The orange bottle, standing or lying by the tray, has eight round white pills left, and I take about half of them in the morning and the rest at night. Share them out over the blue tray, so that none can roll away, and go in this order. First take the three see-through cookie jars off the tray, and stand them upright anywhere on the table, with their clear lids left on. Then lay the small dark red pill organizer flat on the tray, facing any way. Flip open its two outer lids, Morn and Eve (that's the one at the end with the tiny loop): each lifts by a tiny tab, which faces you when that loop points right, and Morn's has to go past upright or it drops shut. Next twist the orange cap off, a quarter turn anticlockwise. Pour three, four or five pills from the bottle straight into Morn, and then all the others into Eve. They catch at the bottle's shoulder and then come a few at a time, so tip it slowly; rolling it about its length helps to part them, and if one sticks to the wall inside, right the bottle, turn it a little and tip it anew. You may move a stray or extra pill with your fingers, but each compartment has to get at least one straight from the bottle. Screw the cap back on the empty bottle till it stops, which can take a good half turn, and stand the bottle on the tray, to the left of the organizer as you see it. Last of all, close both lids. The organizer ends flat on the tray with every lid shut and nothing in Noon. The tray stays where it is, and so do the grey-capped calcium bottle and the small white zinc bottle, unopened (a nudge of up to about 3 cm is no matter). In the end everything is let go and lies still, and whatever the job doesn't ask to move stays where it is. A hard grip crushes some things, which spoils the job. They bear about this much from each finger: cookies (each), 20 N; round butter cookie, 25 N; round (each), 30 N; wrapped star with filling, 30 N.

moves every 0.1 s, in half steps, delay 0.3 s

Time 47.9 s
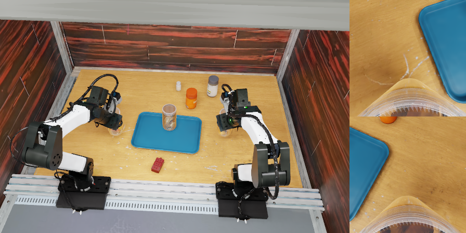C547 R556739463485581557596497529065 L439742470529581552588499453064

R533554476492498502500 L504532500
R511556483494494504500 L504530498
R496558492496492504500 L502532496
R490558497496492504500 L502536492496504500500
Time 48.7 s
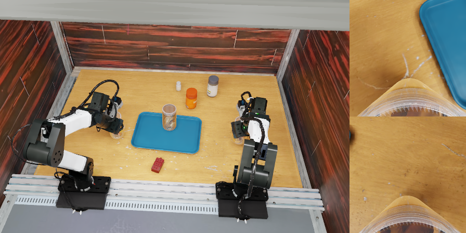C547 R571748460491583556598497519065 L440749471529580553588499453064

R494540494 L499524490494504500528
R494542494 L499524488494504500528
R494540492 L499522488494502502518
R492534492 L497518488494502502500
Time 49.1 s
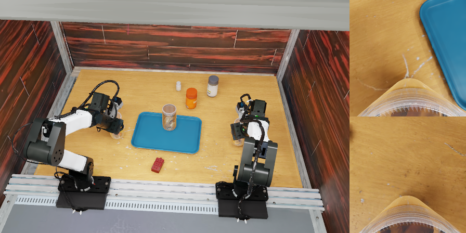C547 R571751460491582557598497520065 L440749471529580553588499453069

R492526492 L498512492
R492524492496498502528 L500506496
R491524490494498504528 L500504496
R491526488494498504517
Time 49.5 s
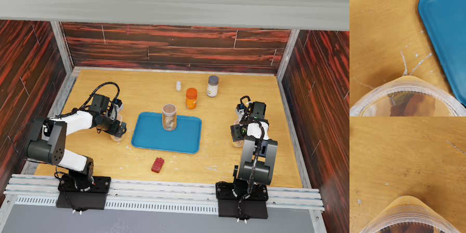C547 R571753460491582557598497520065 L440751470530580551588498452091

R493526486492498504500
R493520488494498502500
R496510494
R498502496
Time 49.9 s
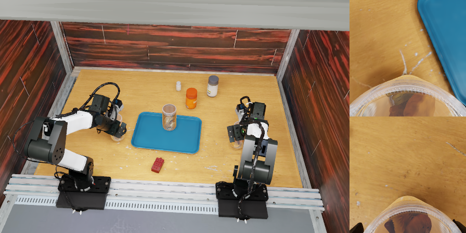C547 R571753461491581557598497520091 L440752470530581551587498451091

hold
hold
hold
R503474480 L489474483
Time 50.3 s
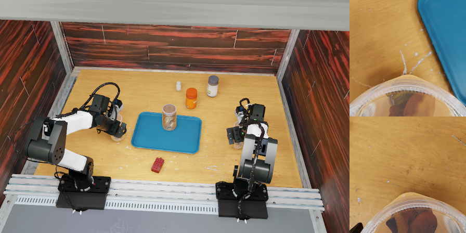C547 R571756460489583555598499521091 L440752470530581551587498451091

R508446461 L482450467
R512412439 L473414449
R514388427 L466392440
R476416427488486503500 L494400460498506500500
R434458426478474505500 L521426479492512502500
R416494435474470508500 L536454494488514503500
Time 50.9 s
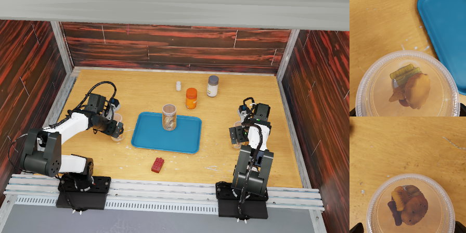C547 R573747455492581559598496519091 L437744466529580553588499452091

R417508445474472506500 L549474511488514503500
R423508458480478501500 L558476529494512500500
R422508468482480499500 L569474542500510500500
R426508474484484497500 L573472550506508498500
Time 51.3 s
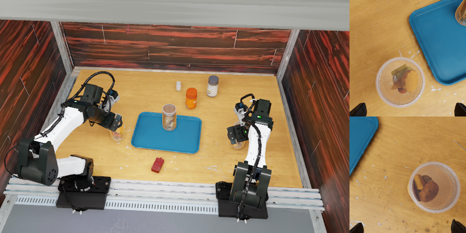C547 R565739447483583553595498532091 L439732463532580550585499447091

R433510478484488495500 L577470554510506497500
R433512482486490493500 L581470557512506495500
R462506494492500494500 L557470547512502495500
R460504500496502494500 L559472545514500495500
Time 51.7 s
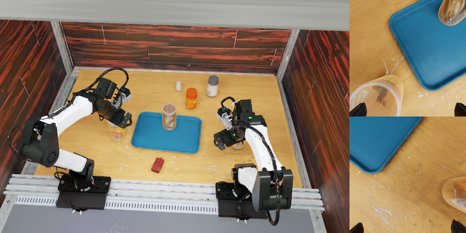C547 R550741440473587541586502552091 L451733466536584541579496439091

R452502505498498494500 L566476540512502495500
R428504498498486492500 L587480541512506495500
R450496507500494496500 L564480536512502495500
R449494511502496496500 L562480534512500493500
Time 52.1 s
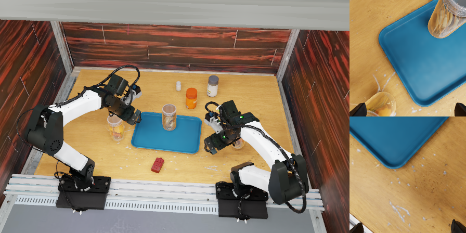C547 R540744436471591531580505560091 L460733470538584539576496435091

R439490512506494496500 L568480534512500493500
R416490505504484496500 L586484535512504493500
R439490512504492498500 L566482530510502495500
R439490514506492498500 L556482529510500495500
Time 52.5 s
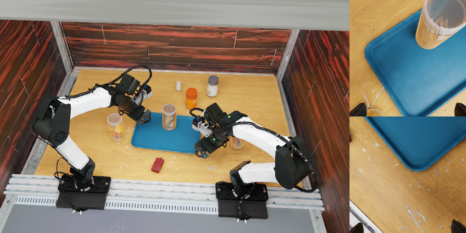C547 R532747433472593523574506567091 L469734472539584538573496432091

R432492510508488496500 L552480529510498493500
R412496503506480494500 L562484526510500493500
R434494508506488498500 L547486523510500495500
R436494510508490498500 L541484522510498495500
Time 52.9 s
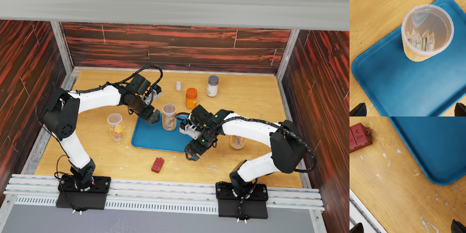C547 R521749431473595517564505577091 L480735474541584536570496428091

R430494506508486496500 L537480524510498495500
R414498501506480494500 L541480524510498493500
R434498504506486496500 L535482522510498493500
R446496507508490498500 L525482521508496496500
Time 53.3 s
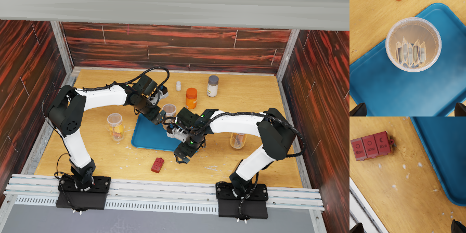C547 R510751429474596512555504584091 L486736474542583535568497427091

R454494507508490498500 L517480519508496496500
R450496505508488496500 L515480519508496496500
R454496507508488496500 L513480517508496496500
R466496508508492496500 L513480517508496496500
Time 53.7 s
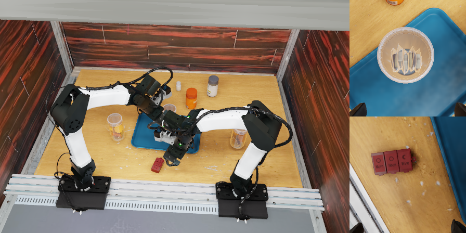C547 R501752427475596509546503588091 L489737475543583536567497426091

R472494508508494498500 L511482515506498496500
R476496507508494498500 L509490510
R474496508506494498500 L502498506
R475496510506494496500 L500502502
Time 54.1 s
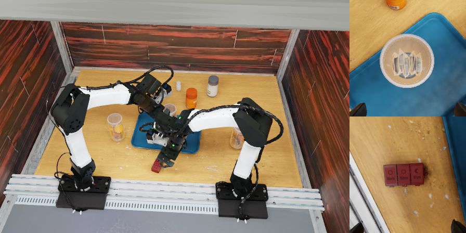C547 R495753426476597508541503591091 L490735476544582537568497427091

R473496510506494496500
R476496505506494496500
R486496505506496496500
R492496506506498496500
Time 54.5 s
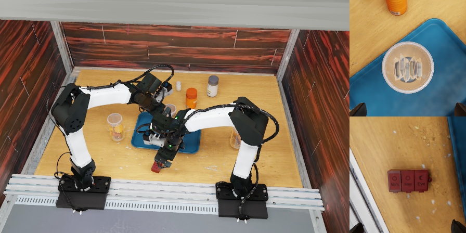C547 R492753426476597508538502592091 L491734477544581539568498427091

R496494508506500498500
R496494508506500498500
R496494508506500498500
R496494508506500498500
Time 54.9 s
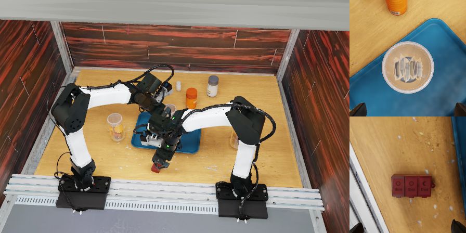C547 R490754425476597507536502593091 L491734477544581539568498427092

R496496506
R498498504
hold
R504502500
hold
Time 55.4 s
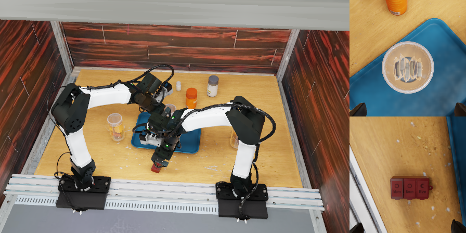C547 R489753426476597509536500593091 L491734477544581539568498427092

hold
hold
hold
L511524513
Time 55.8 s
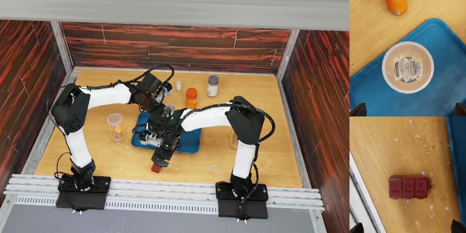C547 R490753427477597510536499593091 L491734477544581539568498427092

L524546527
L524548529
L528552532
L534548538506500496500
L528532532506500496500
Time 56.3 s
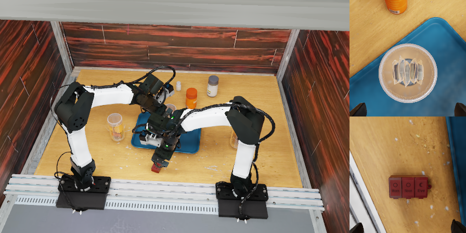C547 R490753427477597510536499593091 L492739479543582538568497427092

L524528527506500496500
L519518523506500496500
L521516525506500496500
L519522521
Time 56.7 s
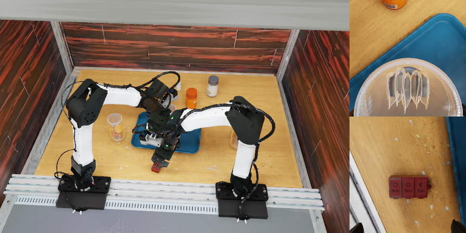C547 R490753427477597510536499593091 L496748483543583537568497427092

L511514515
L507504510
L504498506504500498495
L502498506502500498495
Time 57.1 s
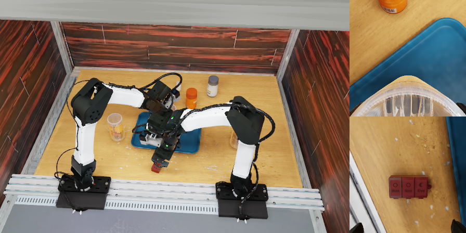C547 R490753427477597510536499593091 L499751485544582538568497427092

L500500504502500500492
L500502502502500500492
L500502502502500500492
L500502502500500500492
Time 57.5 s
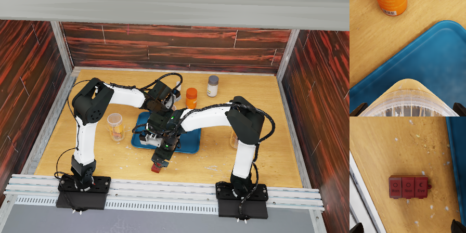C547 R490753427477597510536499593091 L500751486544581538568498427087

L498504500500500502492
L496504498500500502492
L496502498500500502492
L496502498500500502492
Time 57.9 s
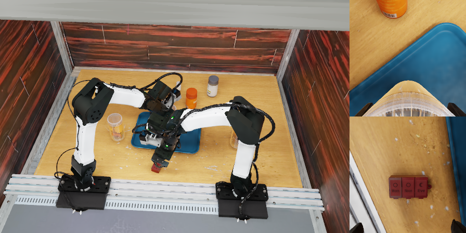C547 R490753427477597510536499593091 L500751486545580539568498427074

L498502498500500500492
L498502498498500500492
L498502498498500500495
L498502498500500500495
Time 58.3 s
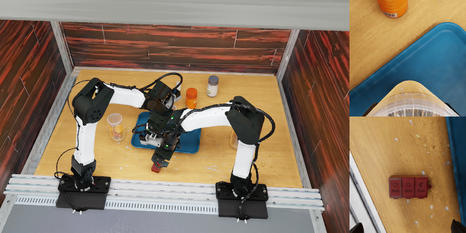C547 R490753427477597510536499593091 L500751486544581539568498427065

L498472498500500500506
L498440498
L498412498
L498386500
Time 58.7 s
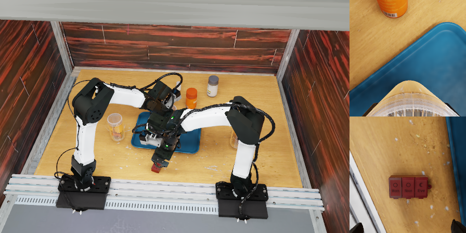C547 R490753427477597510536499593091 L500751486544581539568498427064

L500400500
L496430496
L492464492
L492480492
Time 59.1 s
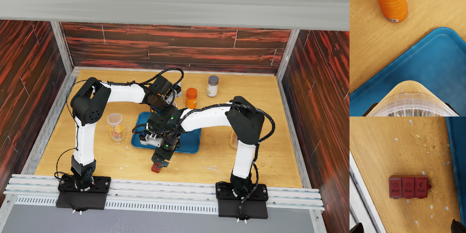C547 R490753427477597510536499593091 L500743487544581538568498427064

L496476496
L500474500
L500472502
L502472502
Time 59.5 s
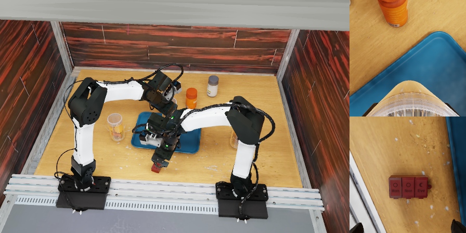C547 R490753427477597510536499593091 L500740486543582538568498427064

L504478504
L504488504
hold
L500504500
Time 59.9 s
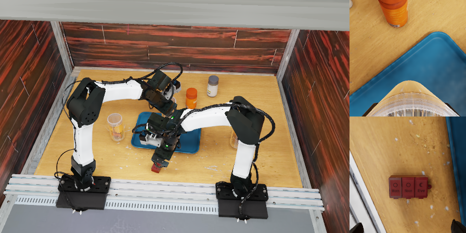C547 R490753427477597510536499593091 L499738486544581539568498427064

L500504500
L500504500
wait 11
L494504530498496500500
L487506559498494500500
L488506565498494500500
L484512569498494502500
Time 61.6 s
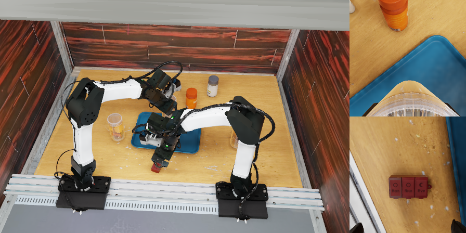C547 R490753427477597510536499593091 L500736486545580539568498427064

L488516565496498502500
L490516573496498502500
L491516557
L489516555494498502500
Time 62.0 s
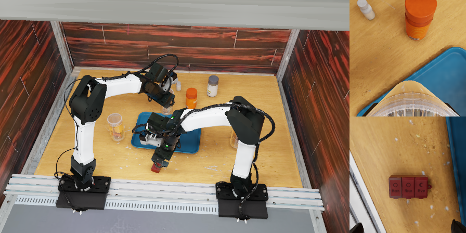C547 R490753427477597510536499593091 L496736498542580544573499431064

L489516557492498502500
L490516573494498500500
L487518555494498500500
L485522553492498502500
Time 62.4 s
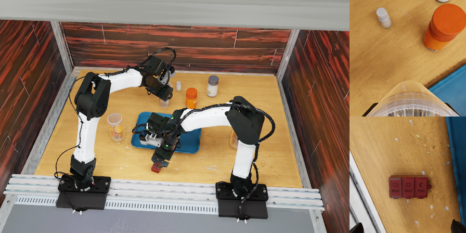C547 R490753427477597510536499593091 L494736510540579546575500434064

L489524555492498502500
L490520571492498500500
L487522553492498500500
L483532549490496503500
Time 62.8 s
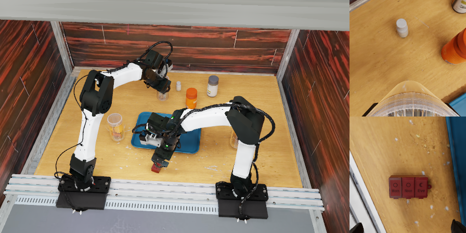C547 R490753427477597510536499593091 L491736520538579548578500437064

L487542551490498503500
L496540542492500500500
L496562526492500500500
L494580506490502503500
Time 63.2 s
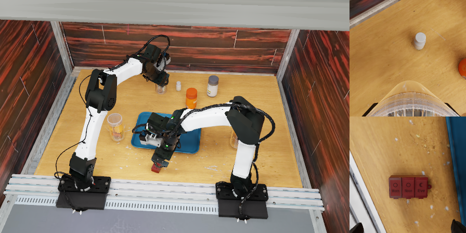C547 R490753427477597510536499593091 L489736533536579550581500441064

L502578498492504500500
L506578496492504500500
R488524507 L506570496494504500500
R477544513500504500500 L508556500
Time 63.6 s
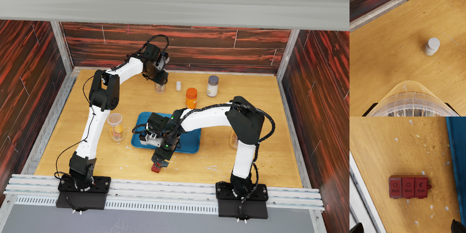C547 R490753427477597510536499593091 L487740539535579550582500442064

R479546513 L506544500
R483552511 L506536500
R486546509 L506532498
R488548509 L506534496
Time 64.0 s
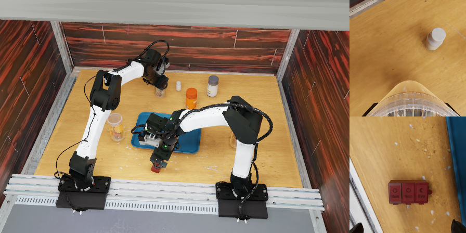C547 R488755427477597510536499593091 L487748539535580548581500442064

R496546504 L504534494494502498500
R504544502 L504534494494502498528
R506540502498504494500 L502532494494502500528
R508540500498502494500 L502522494496502500518
